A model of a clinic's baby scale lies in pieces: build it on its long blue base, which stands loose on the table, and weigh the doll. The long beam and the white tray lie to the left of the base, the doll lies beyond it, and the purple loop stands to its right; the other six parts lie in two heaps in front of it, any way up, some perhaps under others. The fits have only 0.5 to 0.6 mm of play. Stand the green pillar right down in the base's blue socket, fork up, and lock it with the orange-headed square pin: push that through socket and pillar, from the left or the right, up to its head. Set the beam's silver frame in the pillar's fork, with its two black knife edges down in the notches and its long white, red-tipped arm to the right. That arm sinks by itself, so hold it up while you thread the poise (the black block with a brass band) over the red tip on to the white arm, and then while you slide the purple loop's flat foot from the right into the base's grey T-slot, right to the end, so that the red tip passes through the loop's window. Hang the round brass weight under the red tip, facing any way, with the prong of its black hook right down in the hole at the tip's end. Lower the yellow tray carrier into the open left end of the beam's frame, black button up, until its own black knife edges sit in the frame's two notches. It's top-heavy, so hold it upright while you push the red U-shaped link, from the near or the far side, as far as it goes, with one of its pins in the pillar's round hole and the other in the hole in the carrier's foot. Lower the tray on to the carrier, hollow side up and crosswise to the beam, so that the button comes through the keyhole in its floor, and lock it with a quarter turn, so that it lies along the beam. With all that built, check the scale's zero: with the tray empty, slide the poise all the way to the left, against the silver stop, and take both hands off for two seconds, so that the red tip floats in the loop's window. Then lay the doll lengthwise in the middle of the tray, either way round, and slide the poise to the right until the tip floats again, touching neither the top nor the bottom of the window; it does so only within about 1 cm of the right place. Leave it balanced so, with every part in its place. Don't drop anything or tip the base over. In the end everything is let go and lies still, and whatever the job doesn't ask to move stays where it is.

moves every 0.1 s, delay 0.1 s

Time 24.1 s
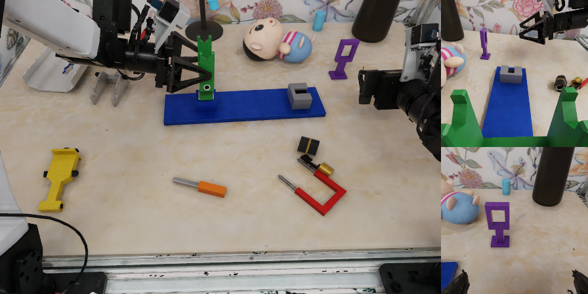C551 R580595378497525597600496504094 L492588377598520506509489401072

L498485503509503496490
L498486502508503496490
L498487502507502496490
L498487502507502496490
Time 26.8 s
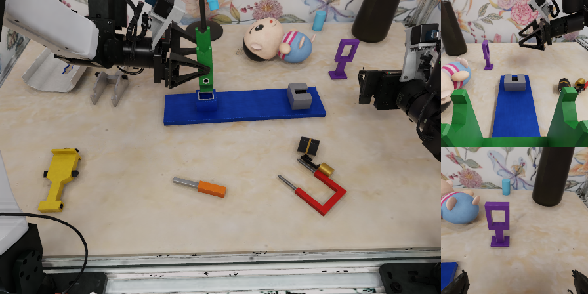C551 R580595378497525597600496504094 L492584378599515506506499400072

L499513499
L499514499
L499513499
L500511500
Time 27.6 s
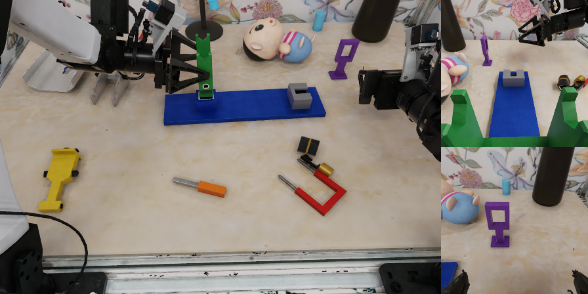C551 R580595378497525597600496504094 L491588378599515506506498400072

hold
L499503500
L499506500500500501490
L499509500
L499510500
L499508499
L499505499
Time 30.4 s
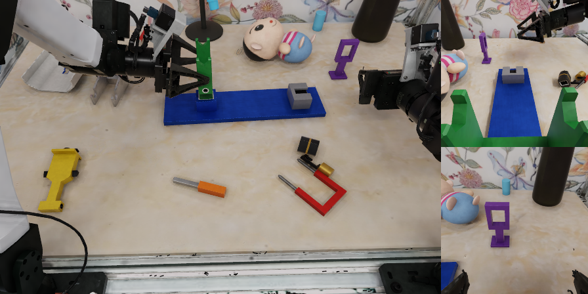C551 R580595378497525597600496504094 L491590378599516505505499400072

L502515502496499502490
L502510501497500501490
L502506500
L502506499
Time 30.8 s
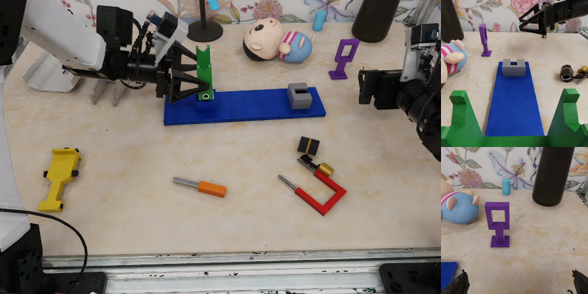C551 R580595378497525597600496504094 L491594378598518506506496400072

L502508499
L502510499
L502508499
L502507499
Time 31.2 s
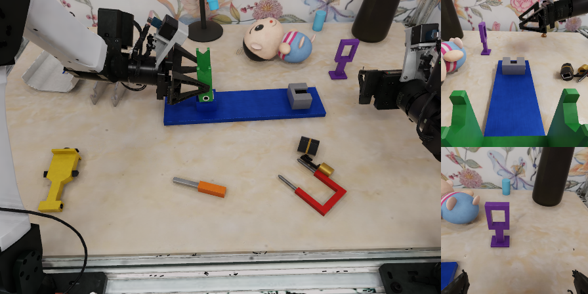C551 R580595378497525597600496504094 L491596379598518505506496400072

L502507499
L502507499
L502507500
L502507500
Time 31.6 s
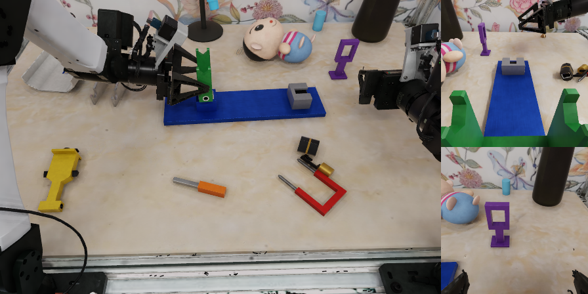C551 R580595378497525597600496504094 L491596378598517505506496400072

L502506500
L502506500
L502507500
L502507500
L502506500
L502506500
L502507500
L502507500
L501504500499500501516
L500501500500500500516
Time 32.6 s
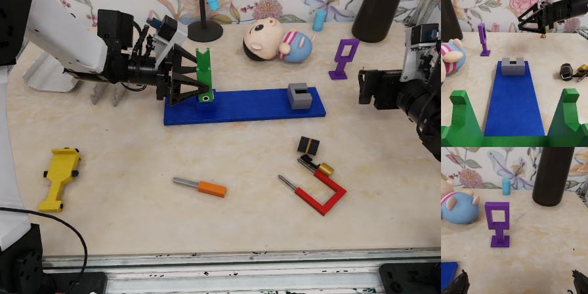C551 R580595378497525597600496504094 L491596378598517505506496400074

L501500500500500500513
L502491500503501499500
L489482501506502498500
L475478501506502498500
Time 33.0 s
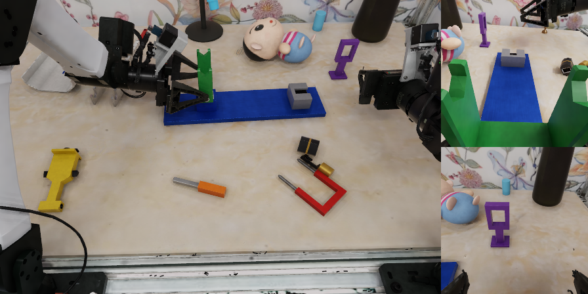C551 R580595378497525597600496504094 L490601378598520506508490401087

L476476501507502497500
L478463497509504498500
L483452492510507498500
L489448485512508502500
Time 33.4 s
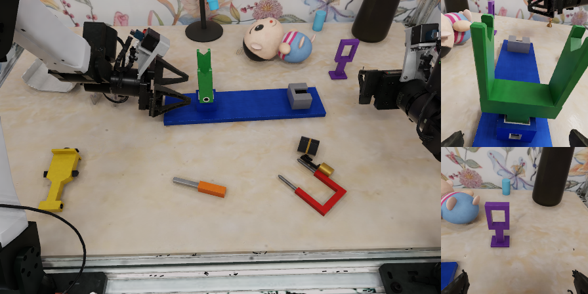C551 R580595378497525597600496504094 L480602378597524508511487402087

L491451479512508504500
L497462464510509511500
L501472457510509517500
L502477453510509521500
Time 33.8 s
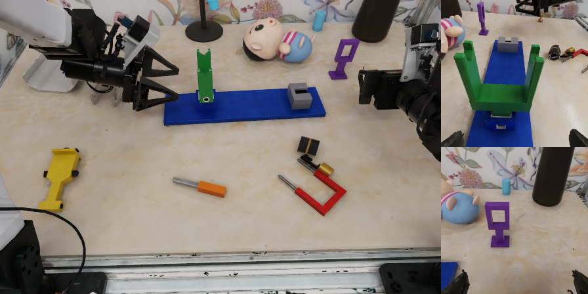C551 R580595378497525597600496504094 L476595371594533504507492401087

L503481450510509523500
L505487449509509525500
L504491450509508525500
L504492454509507526500
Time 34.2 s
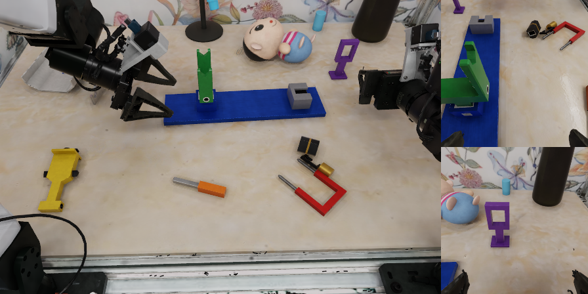C551 R580595378497525597600496504094 L477593355583556500501498400087

L504492458509506526500
L506492463509506526500
L507493465508505525500
L509494468507503525500
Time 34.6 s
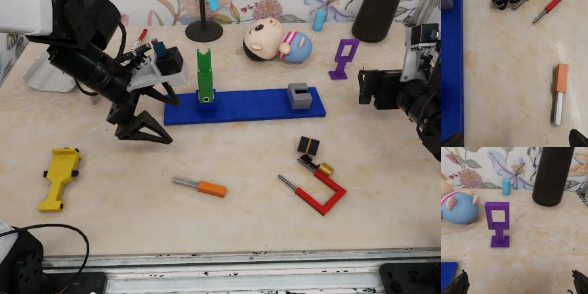C551 R580595378497525597600496504094 L479594342564576497492502400087

L510494470507502525500
L512493474507502525500
L513491479508501525500
L517487485509501524500
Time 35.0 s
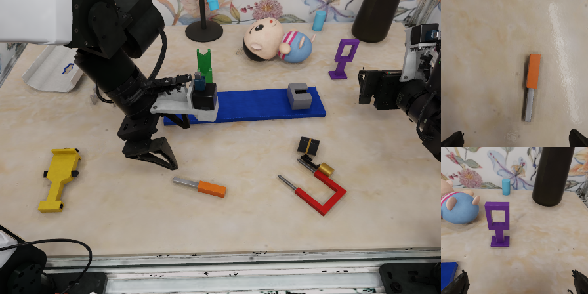C551 R580595378497525597600496504094 L483598330539592494484500401087

L521485490510500523500
L523489492509500524500
L524490491508499524500
L525490492508500523500
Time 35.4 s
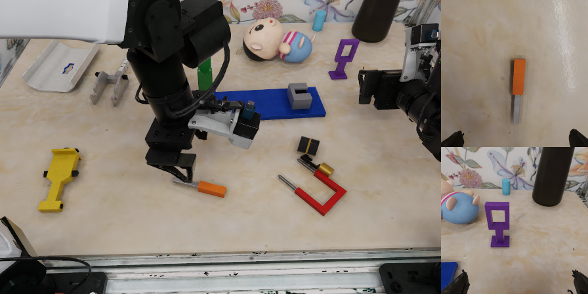C551 R580595378497525597600496504094 L491598325512599498478500402087

L525488492508500523500
L524489491508500523500
L522490490507500522500
L513489491506500516500
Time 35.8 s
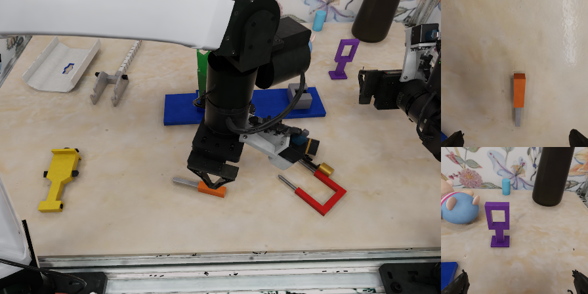C551 R580595378497525597600496504094 L501600323487599503475500403087

L509490492505500514500
L506490493505500512500
L510491494504501510500
L506495494503501506500
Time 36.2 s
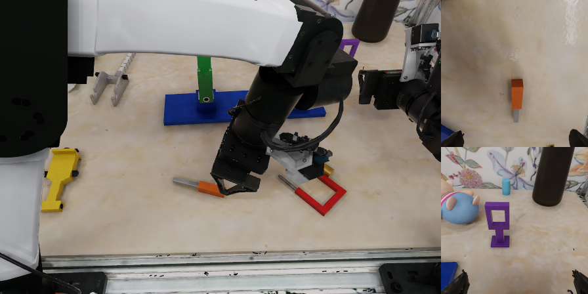C551 R580595378497525597600496504094 L504603322472596506475498403087

L502494494502501503500
L500494496
L500496497
L500499497
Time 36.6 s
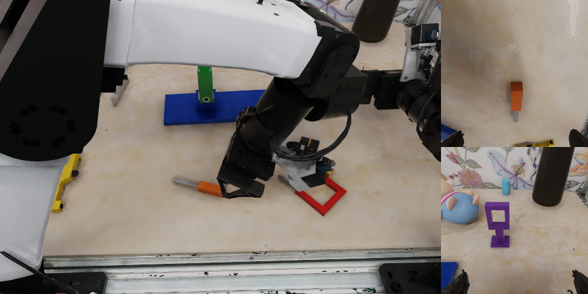C551 R580595378497525597600496504094 L503604322467594506475498403087

L502499497
L506497497502501497500
L507494498502501497500
L508493498502501497500
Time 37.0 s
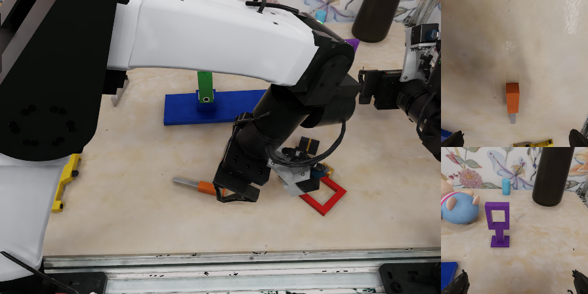C551 R580595378497525597600496504094 L502606321466594506475497403087

L507493498502501497500
L508493497502501497500
L508492497502501496500
L507493498502500496500
L507493499501501497500
L506493499501501497500
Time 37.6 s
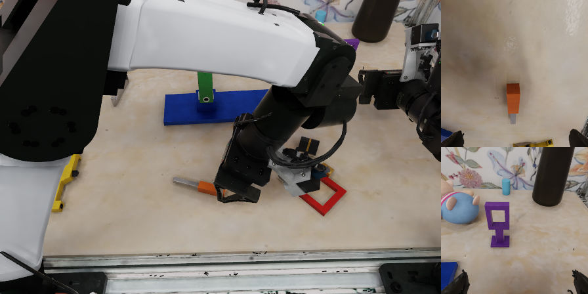C551 R580595378497525597600496504094 L503606321466594507475498403087

L504493500
L501495500
L500496500
L500496500
L500496500
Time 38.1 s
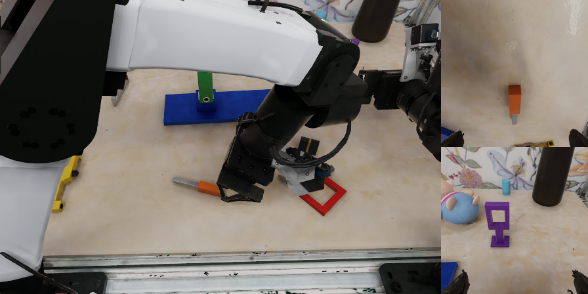C551 R580595378497525597600496504094 L504605321468594508474499403087

L500497500
hold
hold
hold
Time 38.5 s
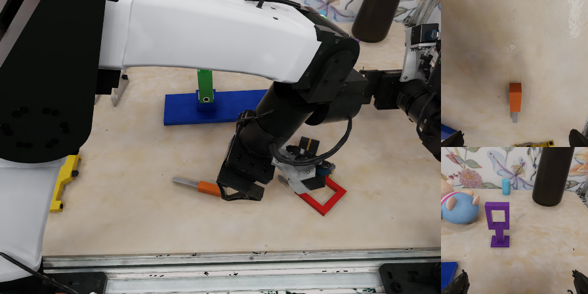C551 R580595378497525597600496504094 L504604321468595508474500403087

hold
L495512500500500500460
L492522501500500500460
L490529502500501500466
L494524502500501500487
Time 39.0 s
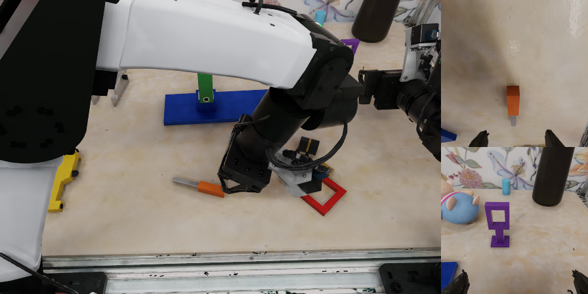C551 R580595378497525597600496504094 L502608320467594508474499403041

L497521505501501499493
L497518506
L494519505
L493518505
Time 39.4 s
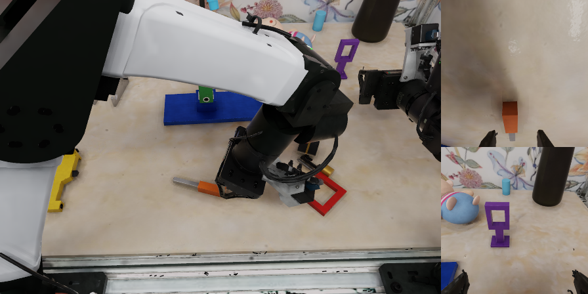C551 R580595378497525597600496504094 L501613320469595508473499404035

L494516506
L494515506
L494514506
L493515505
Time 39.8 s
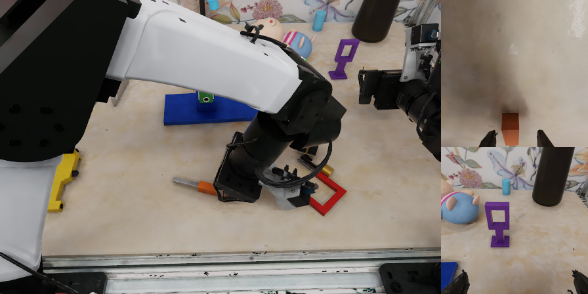C551 R580595378497525597600496504094 L501616321470595509473500404035

L492514505
L493512504
L494509504
L494508503
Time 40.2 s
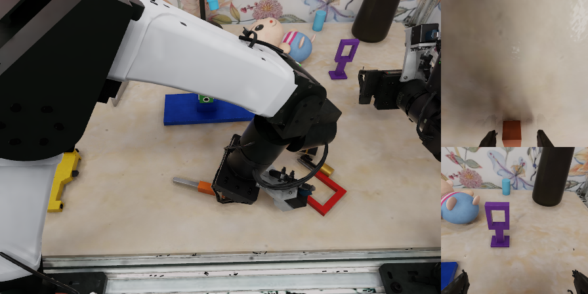C551 R580595378497525597600496504094 L500617321470595509473501404035

L493508503
L493508503
L494507502
L496505501
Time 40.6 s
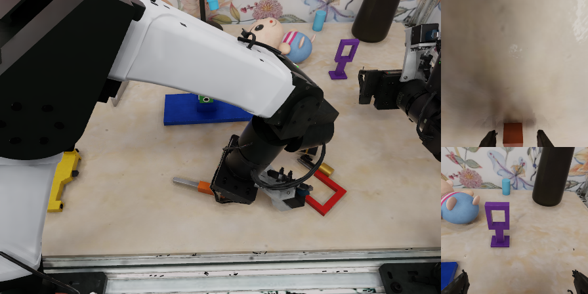C551 R580595378497525597600496504094 L499618322470595509473501404035

L498504500
L498503500
L499503500
L499503500
L499503499
L499502499
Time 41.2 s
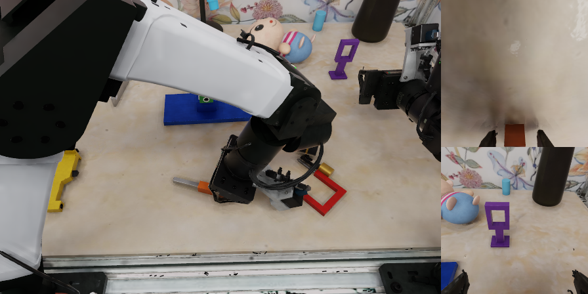C551 R580595378497525597600496504094 L499619322469595509473500404035

hold
hold
hold
L500500500499500500465
L500500500499500500465
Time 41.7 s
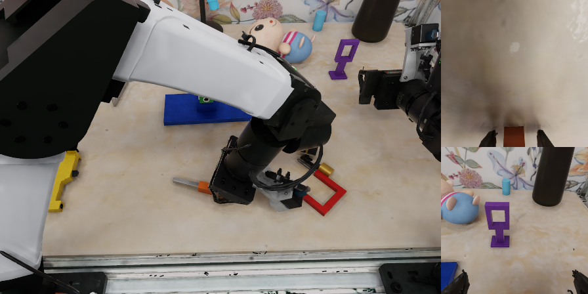C551 R580595378497525597600496504094 L499619322469595509473500404014

L500500500500500500486
L500500500500499500487
L500500499500499500486
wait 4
L502477500
L504453502
L503437504500495498490
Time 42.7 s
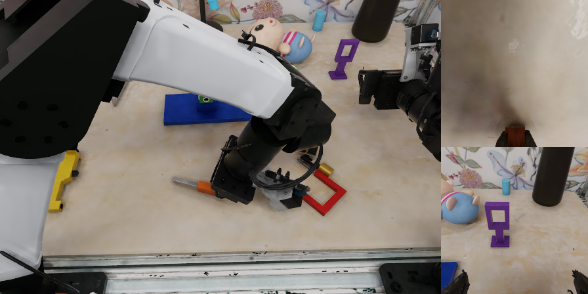C551 R580595378497525597600496504094 L500614323468594509473500404014

L499431505501490497490
L488441506501483497490
L484449506501478496490
L484460507501474495490
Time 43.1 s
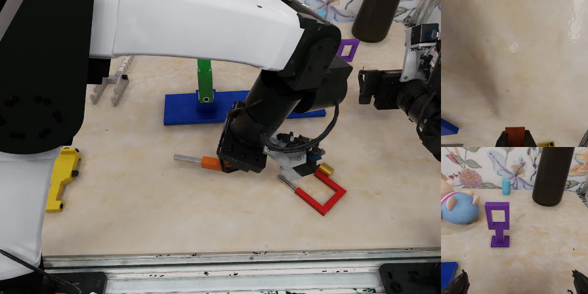C551 R580595378497525597600496504094 L500601327470595506486502401014

L487467508502473494490
L490471508503473493490
L492473509504473493490
L493474509504472492490
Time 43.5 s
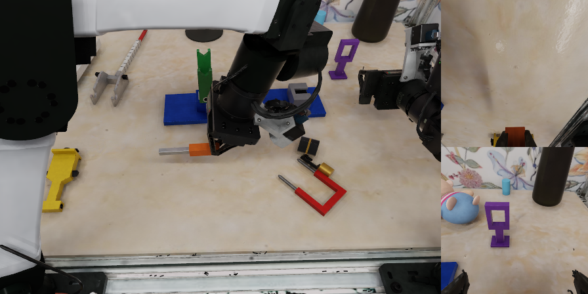C551 R580595378497525597600496504094 L496597331471596499513503401014

L494475510505472492490
L494477511505472492490
L494478511505472492490
L495478512505472492490
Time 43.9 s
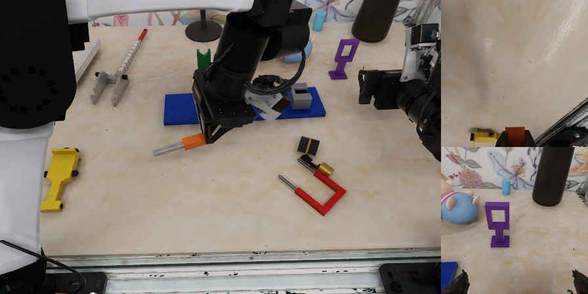C551 R580595378497525597600496504094 L493595336475597494540505408014

L495479512505472492490
L495479512505472492490
L494481512505472492490
L494481512505472492490
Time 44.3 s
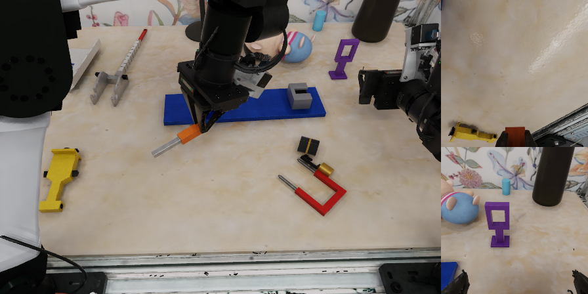C551 R580595378497525597600496504094 L489594341480597490564505423014

L495481513505471492490
L496481514505471492490
L497482515506472492490
L497483516506472492490
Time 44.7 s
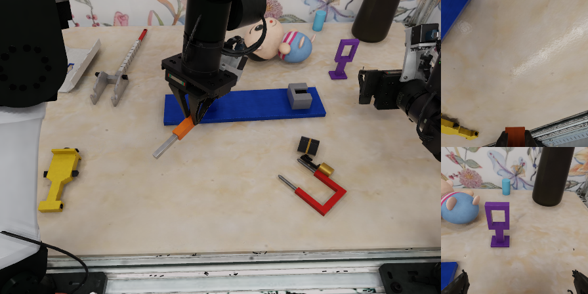C551 R580595378497525597600496504094 L485593345485598486583505445014

L496485516506472493490
L497485517506473493490
L498486516506476493490
L500486514506480493490
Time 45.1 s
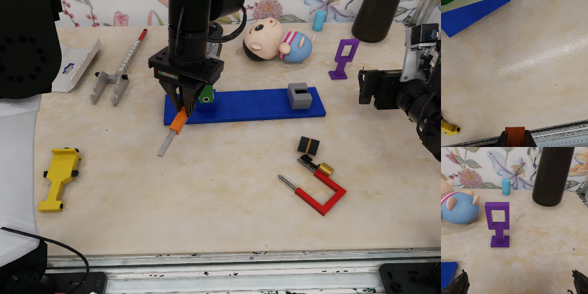C551 R580595378497525597600496504094 L481593349491598484595504469014

L504486510506487494490
L504487509506488494490
L503487509505488494490
L501488511505487494490
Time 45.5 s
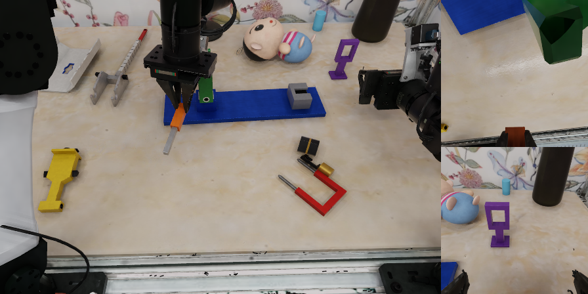C551 R580595378497525597600496504094 L480593351494599484598503482014

L499488512505486495490
L500488510505489495490
L503488507505493495490
L504488505505497496490
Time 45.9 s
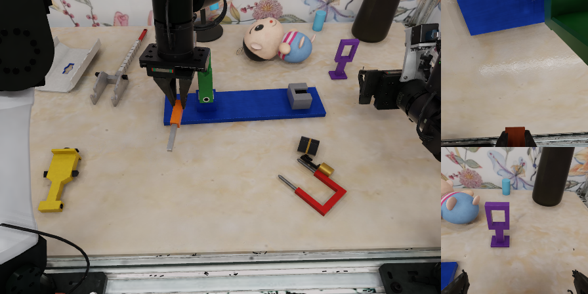C551 R580595378497525597600496504094 L478593353497599484600502493014

L505488504505499496490
L504488503505499496490
L504488503505499496490
L503488503505500497490
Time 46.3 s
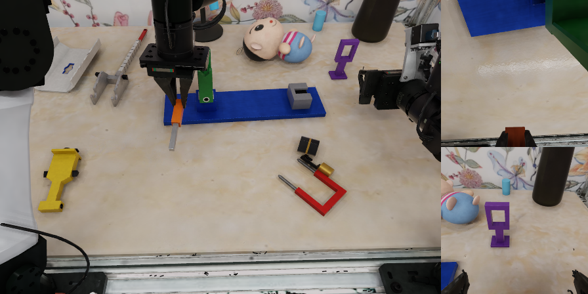C551 R580595378497525597600496504094 L479593354499599485600501495014

L502490502504500497490
L501494501
L501498501
hold
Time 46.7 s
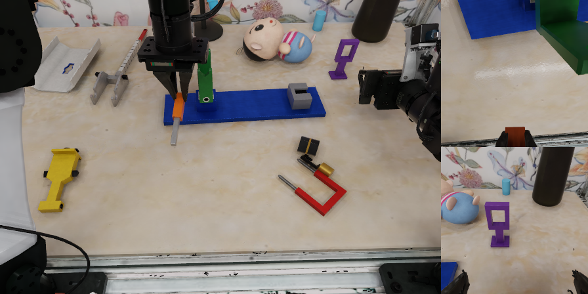C551 R580595378497525597600496504094 L479590354501599489600498495014

hold
L496503505499492500490
L492505509498484500490
L488507514498477499490
L487510516498474498490
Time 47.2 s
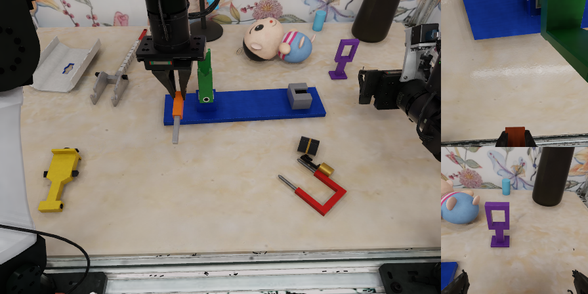C551 R580595378497525597600496504094 L477590356504599489600497506014

L488512516498473498490
L488514514497472498490
L488515513496472498490
L487516513496472498490
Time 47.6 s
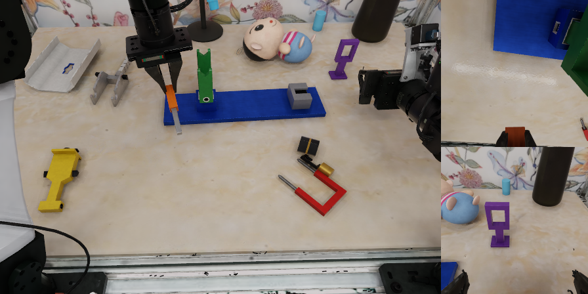C551 R580595378497525597600496504094 L472591361510599491594494533014

L487518513495472498490
L486519513495472498490
L486520513495472497490
L486521512495472497490
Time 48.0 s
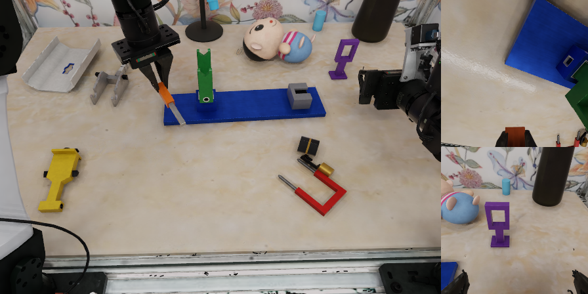C551 R580595378497525597600496504094 L467594365515599493581492558014

L486522512494472497490
L486521512494472497490
L485521512494472496490
L484524511494472496490
